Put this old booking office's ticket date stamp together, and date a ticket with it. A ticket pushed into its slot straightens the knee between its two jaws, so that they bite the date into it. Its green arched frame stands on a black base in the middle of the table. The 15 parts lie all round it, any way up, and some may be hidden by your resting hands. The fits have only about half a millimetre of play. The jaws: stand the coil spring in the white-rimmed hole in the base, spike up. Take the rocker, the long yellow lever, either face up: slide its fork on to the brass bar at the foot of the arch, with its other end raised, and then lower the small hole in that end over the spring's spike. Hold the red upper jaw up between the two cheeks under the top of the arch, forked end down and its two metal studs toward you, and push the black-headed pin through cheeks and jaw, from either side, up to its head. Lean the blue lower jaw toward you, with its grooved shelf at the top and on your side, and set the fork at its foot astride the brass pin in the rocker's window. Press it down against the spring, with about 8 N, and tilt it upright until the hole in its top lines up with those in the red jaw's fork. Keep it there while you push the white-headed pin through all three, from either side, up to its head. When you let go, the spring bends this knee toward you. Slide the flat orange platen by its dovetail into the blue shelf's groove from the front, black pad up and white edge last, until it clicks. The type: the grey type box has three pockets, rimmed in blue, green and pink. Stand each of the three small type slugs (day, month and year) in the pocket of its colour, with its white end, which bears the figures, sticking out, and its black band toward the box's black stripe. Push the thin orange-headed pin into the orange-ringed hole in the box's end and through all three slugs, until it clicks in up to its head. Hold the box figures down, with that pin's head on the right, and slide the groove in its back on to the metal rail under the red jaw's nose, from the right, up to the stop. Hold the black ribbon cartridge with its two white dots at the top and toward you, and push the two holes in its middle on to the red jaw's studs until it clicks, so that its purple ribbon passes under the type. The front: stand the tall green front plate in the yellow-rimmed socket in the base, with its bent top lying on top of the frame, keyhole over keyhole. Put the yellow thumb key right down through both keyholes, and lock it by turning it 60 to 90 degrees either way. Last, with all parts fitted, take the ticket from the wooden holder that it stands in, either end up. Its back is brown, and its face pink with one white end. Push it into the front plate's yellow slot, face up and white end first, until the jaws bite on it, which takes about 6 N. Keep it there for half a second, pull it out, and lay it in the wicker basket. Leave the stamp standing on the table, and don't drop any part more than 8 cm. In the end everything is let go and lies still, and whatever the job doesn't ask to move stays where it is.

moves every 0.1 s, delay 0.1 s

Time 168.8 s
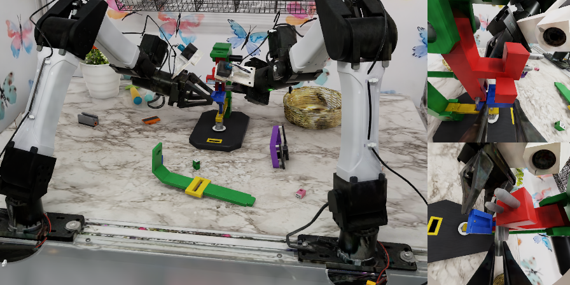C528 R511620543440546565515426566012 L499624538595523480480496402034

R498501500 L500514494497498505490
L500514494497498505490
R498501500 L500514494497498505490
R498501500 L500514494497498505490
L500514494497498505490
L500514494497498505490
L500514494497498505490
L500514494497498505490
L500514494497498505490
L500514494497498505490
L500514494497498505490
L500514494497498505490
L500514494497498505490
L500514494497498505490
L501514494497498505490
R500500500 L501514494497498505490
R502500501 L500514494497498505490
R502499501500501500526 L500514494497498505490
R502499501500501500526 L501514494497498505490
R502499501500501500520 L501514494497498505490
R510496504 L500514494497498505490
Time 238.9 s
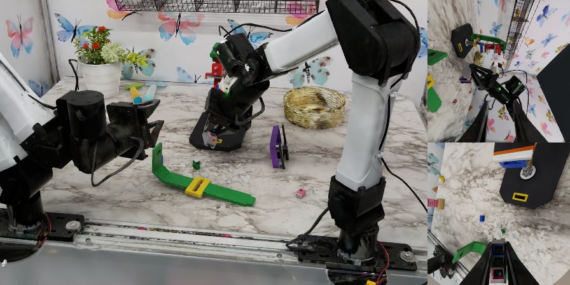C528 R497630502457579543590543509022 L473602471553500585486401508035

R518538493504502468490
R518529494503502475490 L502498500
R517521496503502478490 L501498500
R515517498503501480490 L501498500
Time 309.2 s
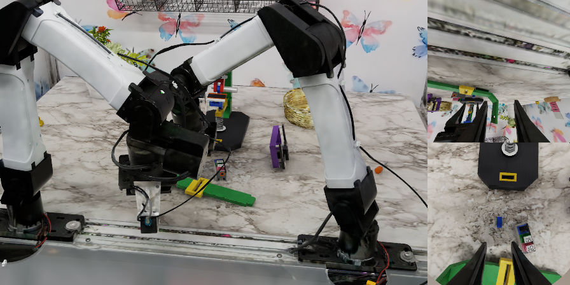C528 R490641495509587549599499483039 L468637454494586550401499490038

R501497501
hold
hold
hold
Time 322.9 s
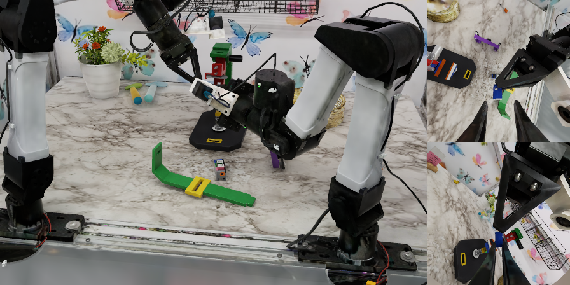C528 R497603503440495580546416528010 L491600502553584489516477404038

L503506502
L502505501
L501504502
L501503502
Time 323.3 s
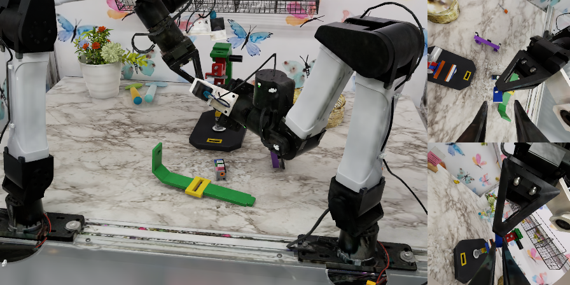C528 R497603503440495580546416528010 L492600502554584489516477404038

L501504501
L501504501
L501503501
L500502502
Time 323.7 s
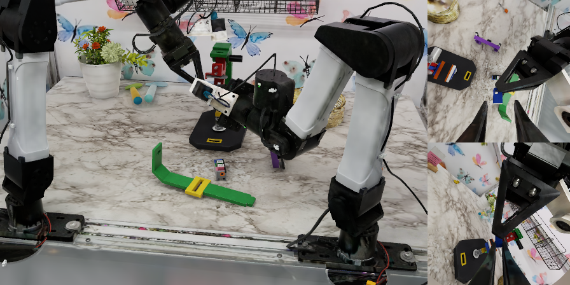C528 R497603503440495580546416528010 L492601502553584490516478404038

hold
hold
hold
hold
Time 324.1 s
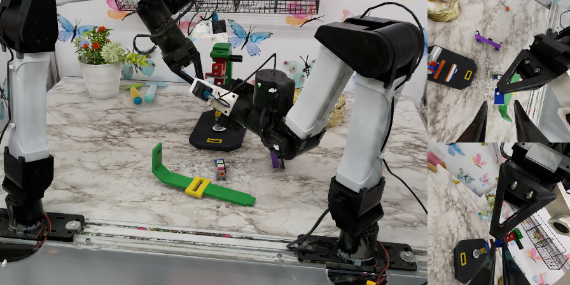C528 R497603503440495580546416528010 L492602503552585490517479404038

L500499500500500499468
L500499500500500499468
L500499500500500499485
L500499500500500499494
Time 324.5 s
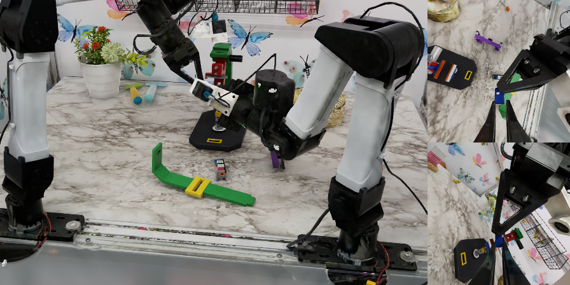C528 R497603503441495580546416529010 L492602503552585491517479404013

L500499500500500499494
L500499500500500499494
R499499500500500500517
R499499500500500500517
R499499500501500500513
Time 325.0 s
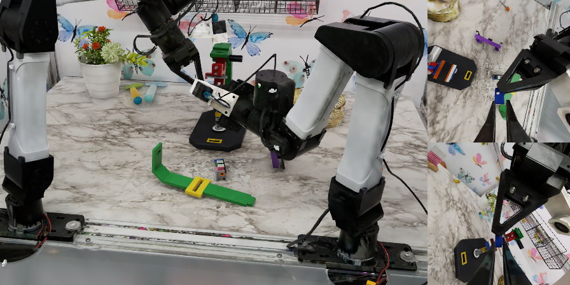C528 R497603503441495580546416529018 L492602503553585490516479404013

L499498499
L499498498
L499498498
R500499497 L500498498
R502499495 L500498499
R505499492 L500498499
R506498490 L499498499
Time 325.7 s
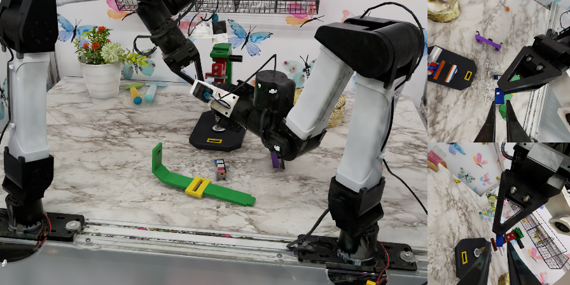C528 R497604503441496580545416529025 L492602503553585491516479404013

R506496490 L500498499
R505497491 L500498499
R505498491 L499498499
R506498491 L499498499
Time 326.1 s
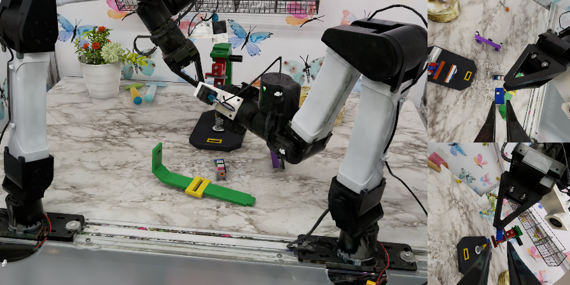C528 R499604500440496580545416529025 L492602503553584490516479404013

R505497492 L499498499
R503498494
R501499497
R500500498
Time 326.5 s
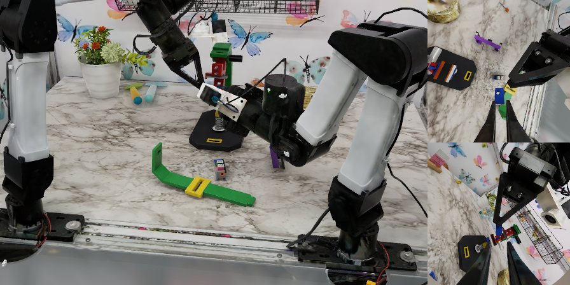C528 R500603498440495580546416528025 L492601503553584490516479404013

hold
hold
hold
hold
hold
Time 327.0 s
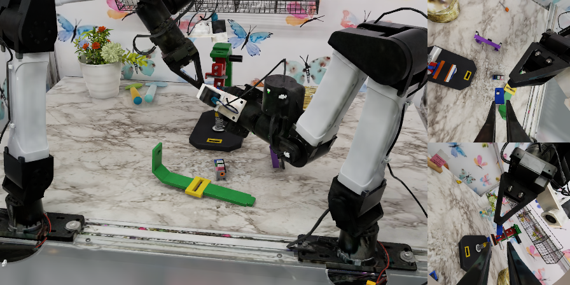C528 R500604498441495580546416528025 L492601502553584490516479404013

hold
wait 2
R509499506 L501500500503504502490
R518499513 L501500500505508504490
R531497513 L502501501507511506490
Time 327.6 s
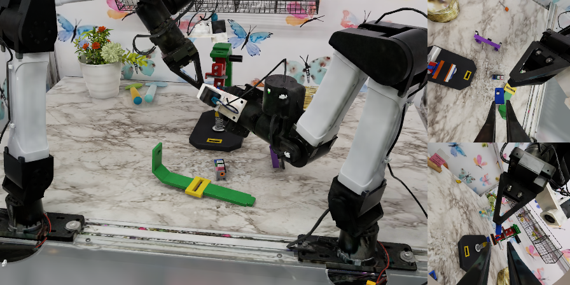C528 R502603499441494581546416528025 L492601502553584490515479403013

R538497509 L503505502509514508490
R535498502499496499500 L503513501509514510490
R533500498497494499500 L501518501509515512490
R532504496495493498500 L500518502509515512490
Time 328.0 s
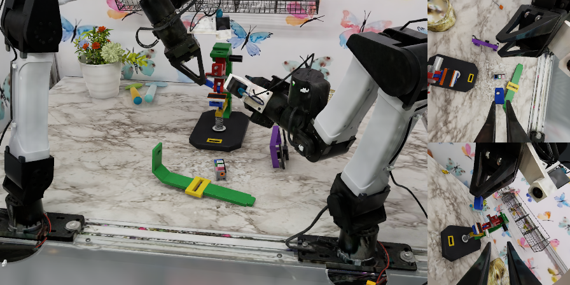C528 R516599503446490583548415521025 L493599502549587491504487401013

R531506494494493498500 L501516503510515511490
R530506491493492499500 L501517503510515512490
R529507488492492499500 L501518502510516512490
R528508487491492500500 L502518503510515512490
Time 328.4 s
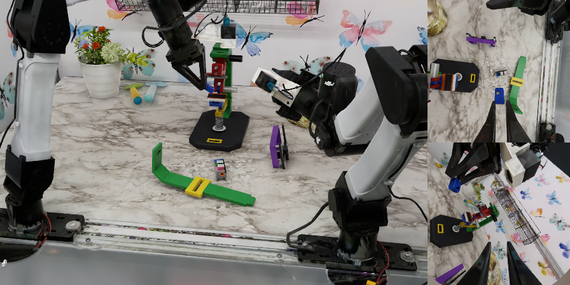C528 R530595502446489584547414518025 L493601501541591492491495401013

R526506484491491500500 L501519503510515512490
R525507481490491501500 L501520503510516512490
R522505481490491501500 L501519504510515511490
R518502480490491502500 L502521504511517512490
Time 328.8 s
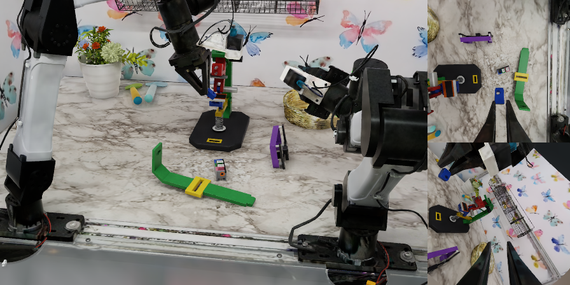C528 R543592498446489584545413518025 L494604501533594494477502403013

R516499479490491503500 L503523504512519514490
R511497483491492504500 L504525504513521515490
R507496485492493504500 L504527503514521515490
R500499491493493504500 L502528504515521516490
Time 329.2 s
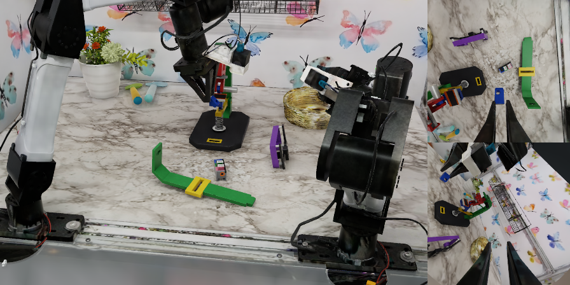C528 R550591492445491583543412520025 L496608500524597499459510409013

R498500495494494504500 L501528505515522516490
R499500499494496504500 L501531505515522516490
R501499501495497504500 L501534506515522517490
R502499502495499503500 L501535506515522517490
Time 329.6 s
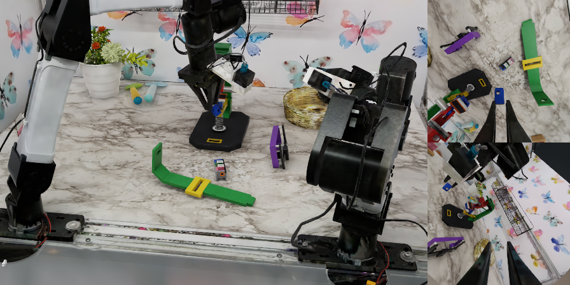C528 R549591490441493580543413524025 L498613499514599508440515422013

R503498502495499503500 L503534506515522516490
R502498502496499503500 L503534506515522516490
R501500501497500502500 L503533507515522516490
R500502501 L503532507515522516490
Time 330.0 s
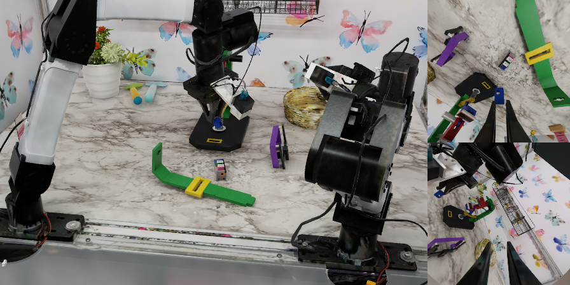C528 R550590490440494580544414526025 L499619499507598519423517439013

L502532507515522516490
L502531506516522516490
R500498500 L501530506516521516490
R500498500 L501524507512516513490
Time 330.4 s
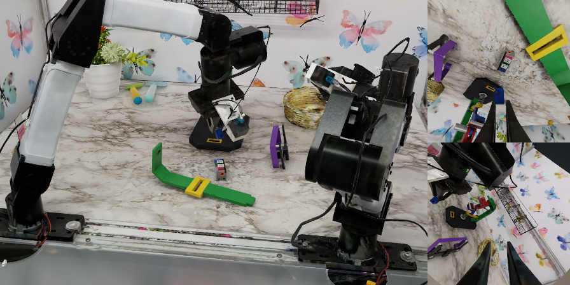C528 R550591490440495580545416529025 L501626499502595530410514459013

L501522508512515513490
L500520508512514512490
L498522505511514513490
L498522504511514513490
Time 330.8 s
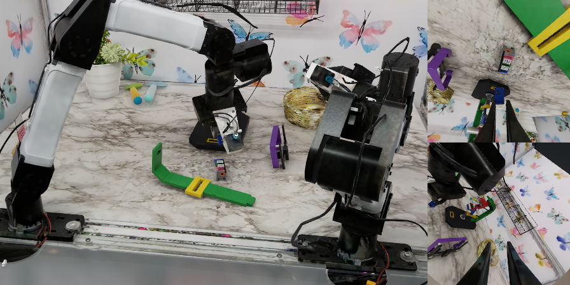C528 R550591490440495580545416528025 L502629499500592539404511474013

L499520505511513512490
L498520505509511511490
L498520505508508510490
L498517504506505508490
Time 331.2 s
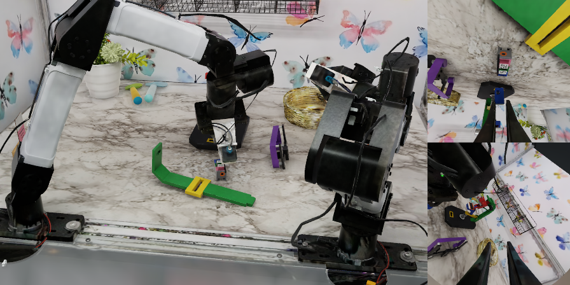C528 R550590491441495580546415528025 L502632499500589545401507486013

L497516504505503507490
L496514503504502507490
L495514502503502507490
L495514502503501507490
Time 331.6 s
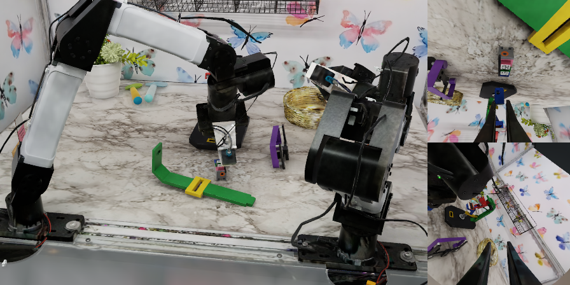C528 R550590491441495580546415528025 L503633500500588547401507489013

L494514502503501507490
L494512501502501506490
L496507501501501504490
hold
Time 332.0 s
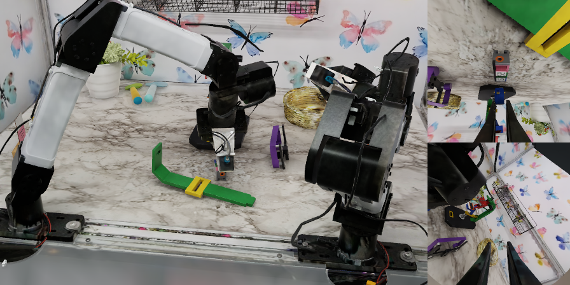C528 R550590491441495580545415528025 L502636500496587549401501490013

hold
hold
hold
hold
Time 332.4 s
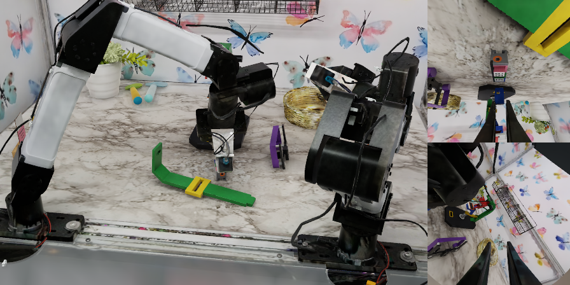C528 R550590491441495580545415528025 L501636500496587549400500490013

L501501499500499500490
L501503499
L501505500
L501505500501499500490
L501504500
L500503500
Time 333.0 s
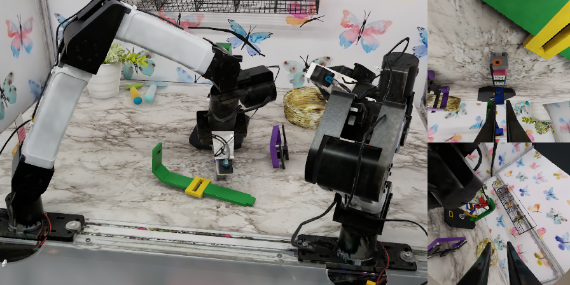C528 R550590491441495580545415527025 L501637500495587549400500491013

L500503499
L499504500
L499504499
L498505499
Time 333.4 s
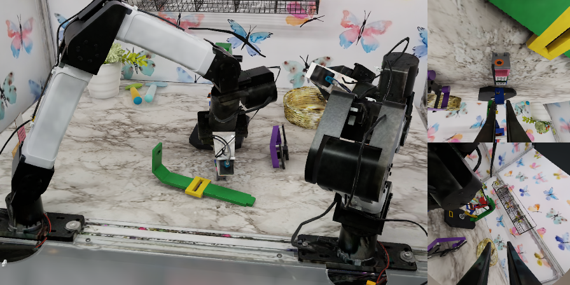C528 R550590491441495580545415527025 L502638500495586550400500491013

L498505499
L498505499
L498504499
L498504499
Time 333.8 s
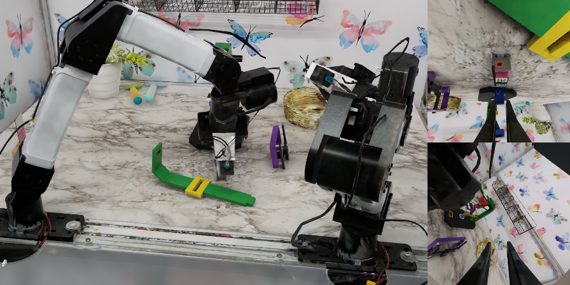C528 R550590491441495580545415527025 L502638500495586550400500491013

L498504499
L498504499
L498504499
L499503499
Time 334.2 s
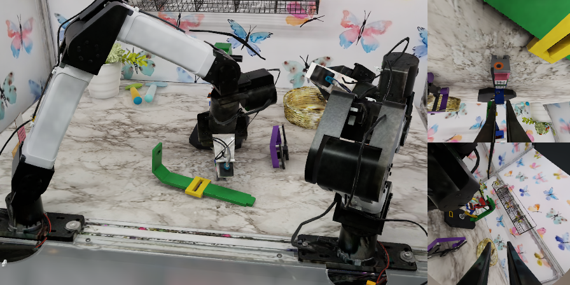C528 R550590491441495580545415527025 L502639500495587550400500490013

hold
hold
L500501500
hold
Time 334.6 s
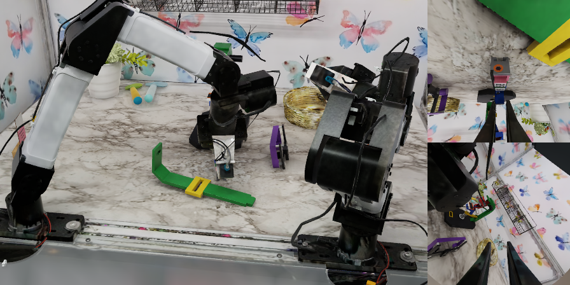C528 R550590491441495580545415527025 L502640500495587550401500490013

hold
L500502500
hold
hold
L500503500
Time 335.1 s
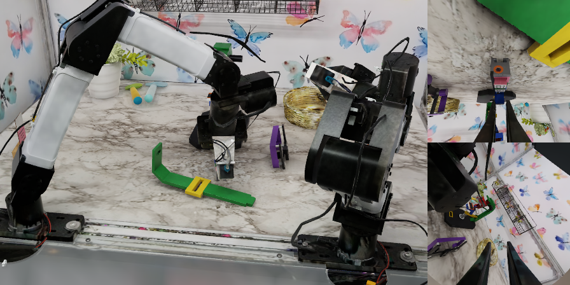C528 R550590491441495580545415527025 L502640500495587550401500490013

L500503500
L500505500
L500505500
L500505501
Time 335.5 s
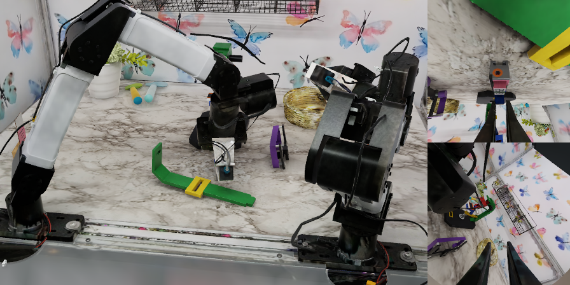C528 R550590491441495580545415527025 L501641500495587550401500490013

L501504501
L501504501
L501505500
L500503500
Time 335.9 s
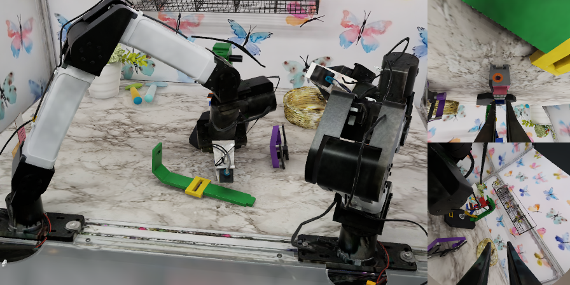C528 R550590491441495580545415527025 L501643500495587550401500490013

hold
hold
hold
L500500500500500500526
L500500500500500500526
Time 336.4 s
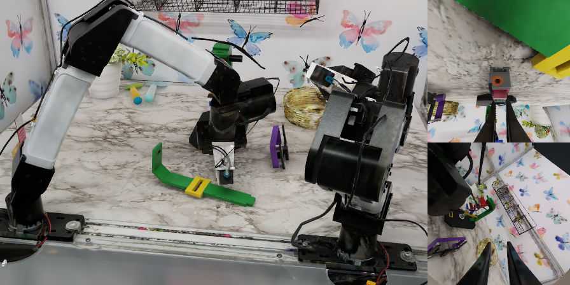C528 R550590491441495580545415527025 L501643500495587550401500490015

L500499500500500500520
hold
L501496498
L501493496
L501485492
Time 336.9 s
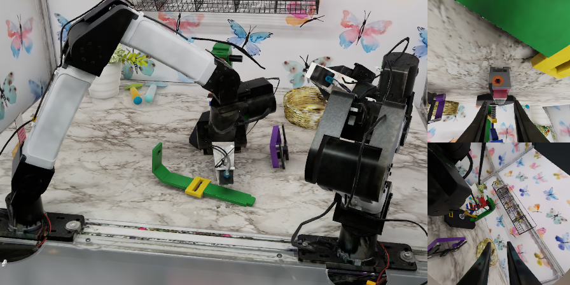C528 R550590491441495580545415527025 L501643500495586550401500490037

L501477489
R503503500497503503500 L501478492497500498500
R505505500495506505500 L502479497493499497500
R509509500490511509500 L501484498487499496505
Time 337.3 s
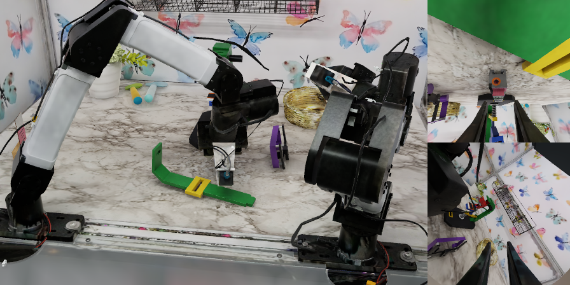C528 R550590490441494581545415527025 L501642497493587549400497491037

R512515500485514513500 L503485497481499495505
R516521501481518516500 L501490497478499495508
R519526503479519518500 L500495495475500496506
R521529504478520518500 L500500492474501497505
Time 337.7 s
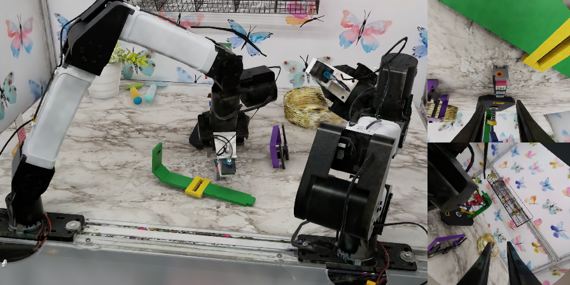C528 R553590489452495588554420525025 L502640497495593536401500488046

R522530504478521519500 L500504489473502497500
R522530503479521518504 L500506489475503498500
R522528502480521517500 L499505489477503498500
R523527503481521517505 L501502490482503498500
